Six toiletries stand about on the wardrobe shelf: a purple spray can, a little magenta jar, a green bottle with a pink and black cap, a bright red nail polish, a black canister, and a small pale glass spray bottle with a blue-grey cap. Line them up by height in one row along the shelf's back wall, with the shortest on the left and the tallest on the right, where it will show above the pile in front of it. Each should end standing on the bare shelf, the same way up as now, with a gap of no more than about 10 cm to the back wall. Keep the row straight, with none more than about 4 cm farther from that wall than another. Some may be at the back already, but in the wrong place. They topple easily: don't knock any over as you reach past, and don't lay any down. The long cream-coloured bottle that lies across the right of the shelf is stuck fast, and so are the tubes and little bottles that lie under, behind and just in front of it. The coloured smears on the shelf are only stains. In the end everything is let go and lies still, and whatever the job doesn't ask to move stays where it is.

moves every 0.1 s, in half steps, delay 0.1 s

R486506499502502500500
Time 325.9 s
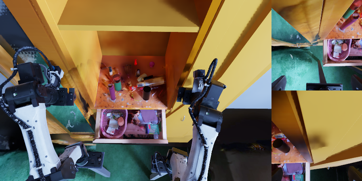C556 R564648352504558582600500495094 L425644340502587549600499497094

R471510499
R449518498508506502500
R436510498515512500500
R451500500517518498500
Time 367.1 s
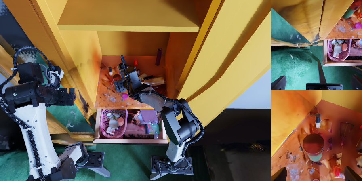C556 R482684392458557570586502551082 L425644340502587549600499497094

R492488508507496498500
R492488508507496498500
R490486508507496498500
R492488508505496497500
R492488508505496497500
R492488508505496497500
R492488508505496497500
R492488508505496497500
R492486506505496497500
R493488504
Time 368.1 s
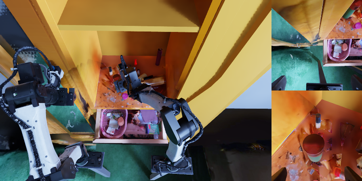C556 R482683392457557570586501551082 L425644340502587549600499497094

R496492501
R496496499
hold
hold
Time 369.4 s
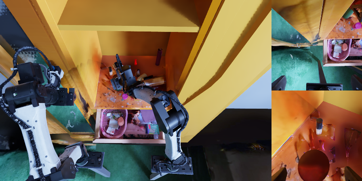C556 R475692403457556571585500552082 L425644340502587549600499497094

R485510525505500503500
R486504523505500503500
R486500521505500503500
R492500515
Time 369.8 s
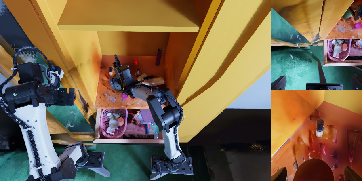C556 R473694406456555571585500552082 L425644340502587549600499497094

R496498509
R499500504
R500504500502500500500
R502510499
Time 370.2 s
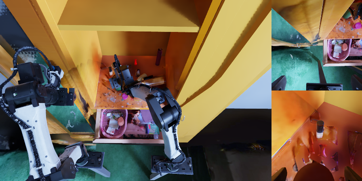C556 R472694406456555571585500552082 L425644340502587549600499497094

R506518493498500500500
R506524491
R507526489497500497500
R509526490
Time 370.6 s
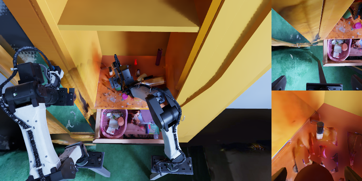C556 R472695406456554572585500552082 L425644340502587549600499497094

R508524492
R506524491
R506524491
R506524491
R508524492
R506524491
R506520491
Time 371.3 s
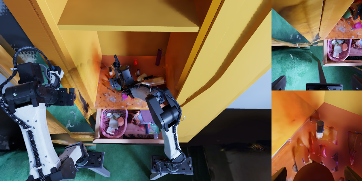C556 R472695406456555571585500552082 L425644340502587549600499497094

R506516493
R506516493
R505516495
R505514495
R505512497
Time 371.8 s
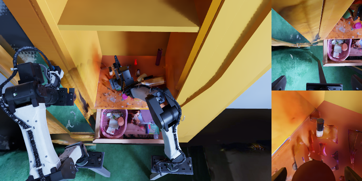C556 R473696405457555571585500552082 L425644340502587549600499497094

R503510497
R503510497
R503510497
R503508497
R503508497
R502508499
R502506499
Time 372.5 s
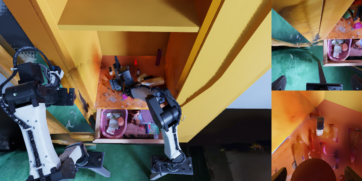C556 R473697405457556571585500552082 L425644340502587549600499497094

R502506499
R502506499
R502506499
R502504499
R502504500
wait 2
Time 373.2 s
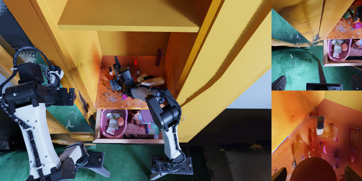C556 R473697405457556571585500552082 L425644340502587549600499497094

R502502500500500500460
R502502500500500500460
R502502500500500500468
R502502500498500500488
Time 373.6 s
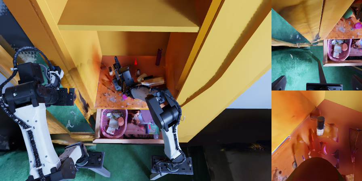C556 R473697405456556571585500553043 L425644340502587549600499497094

R502502500498502500489
R502502500498502500490
R501452504505502503490
R498402508513502507490
R518360519514506510490
R535320532518510511490
R533322531520510511490
